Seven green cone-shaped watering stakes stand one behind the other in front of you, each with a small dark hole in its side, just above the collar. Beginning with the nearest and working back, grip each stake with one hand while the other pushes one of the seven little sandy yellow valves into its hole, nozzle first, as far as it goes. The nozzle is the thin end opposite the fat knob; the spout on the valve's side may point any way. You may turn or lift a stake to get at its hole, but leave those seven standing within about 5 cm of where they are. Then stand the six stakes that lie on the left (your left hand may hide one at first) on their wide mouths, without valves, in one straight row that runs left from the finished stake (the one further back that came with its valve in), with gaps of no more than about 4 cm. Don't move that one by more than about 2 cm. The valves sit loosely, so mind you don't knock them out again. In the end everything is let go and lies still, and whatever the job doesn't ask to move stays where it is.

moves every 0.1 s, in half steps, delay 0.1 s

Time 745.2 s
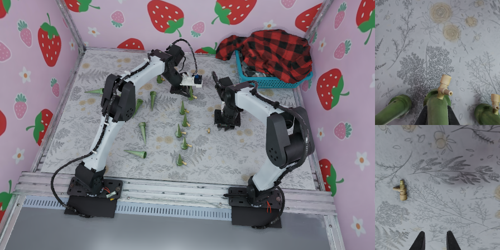C560 R541705361493600500599507492022 L506706406555583492480503402018

R473526510499506488500 L475560483487498513490
R467528512499506488500 L477546489489498513490
R465524518501506488500 L479540491491498511490
R463520522505508490500 L479540489491498511490
R471520520505508490500 L479538491491498511490
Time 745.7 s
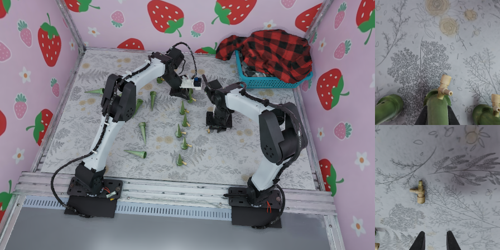C560 R534708361494600498600506493022 L506709406554583490481501402018

R475520520503508488500 L479538489491498511490
R489516519503508488500 L479532489491500511490
R499512520503508488500 L483526489492500508490
R509510515503506488500 L487514491494500506514
R509510515503506488500 L494506492496500504513
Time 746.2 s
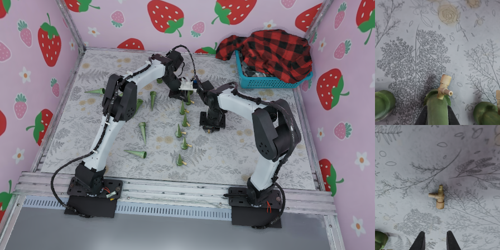C560 R529709361494600498599506491022 L504713405552585489482498402019

R509510513503504488500 L496498492496500504511
R509510513503504490500 L498486496
R509508512503504490500 L502460500
R506506508504502494500 L506432506
R502502506 L507406510508498494500
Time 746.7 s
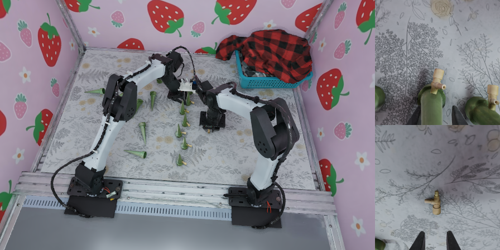C560 R530710363498600499599502489022 L502711404549586486482494402031

L504394506510496491500
L500404500506494492500
L491390511511492489505
L485374525517490485505
L486388539521486483500
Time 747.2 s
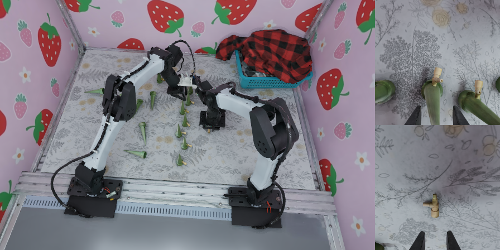C560 R530710363499600500599501489022 L500704404549586486485493401035

L493406551523484481500
L509430556523484479500
L521448553523486481500
L524452541519490483500
L528450540519490483500
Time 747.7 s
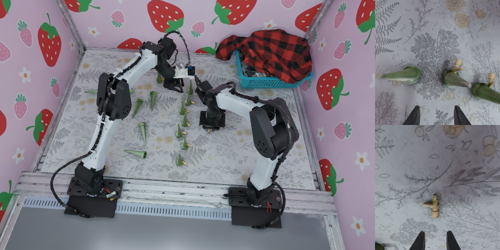C560 R530710363499600500599501489022 L498699411554584497495499400035

L528450540519490483500
L528452540519490483500
L524454537519492485500
L522454533517494487500
L520454531515496489500
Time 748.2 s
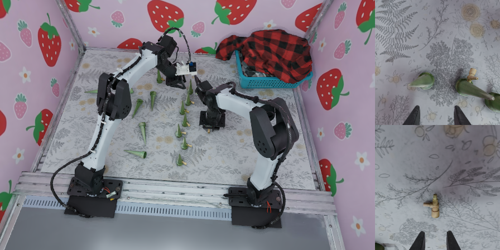C560 R530710363499600500599501489022 L501698416557582503500504400035

L518452531513496489500
L518450533513496489500
L514462525510498491500
L511474517508498494500
L509478512506500494500
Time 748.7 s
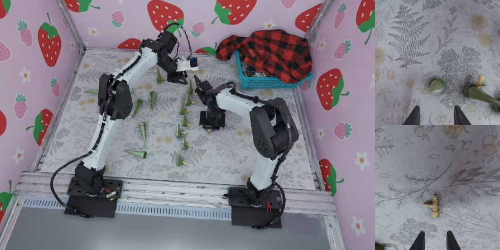C560 R530710363499600500599501489022 L502694419559580507502507400035

L509478510506500494500
L509476510506500494500
L509476512508500494500
L509478512506500494500
L506482508506500496500
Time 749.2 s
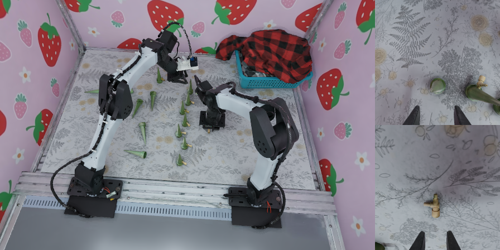C560 R530710363499600500599501489022 L502693419559580508502508400035

L506484508504500496500
L504494502
L504494502
hold
hold
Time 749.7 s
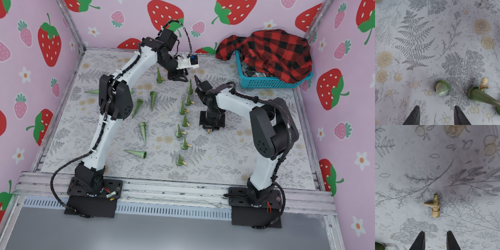C560 R530710363499600500599501489022 L503692420560579509502510401035

R502508500 L504508500
R500516500 L504518502
R500530502 L508538504
R500542504498500498500 L508558502
R500542504 L512572499
R500538504 L518576499
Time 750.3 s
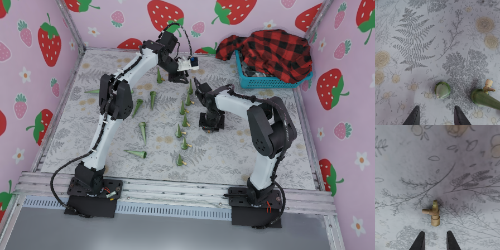C560 R530716363499600499599501489022 L503698421561579509502509400035

R500522504 L520568501
R500512504 L518560503504500498500
R500506504 L518550501
R502504500 L518544497
R502504498 L516530497
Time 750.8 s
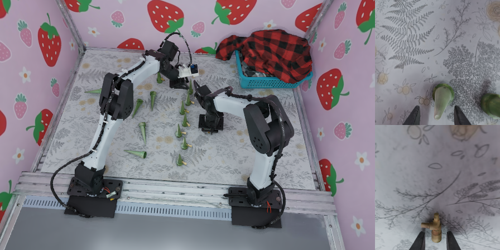C560 R529718364499600500599501489022 L504707422561578510504509401035

R502504498 L514522493
R502504498 L509520489
R502504500 L507522488
R502504500500500498478 L505522486
R502504500500500498478 L505518488
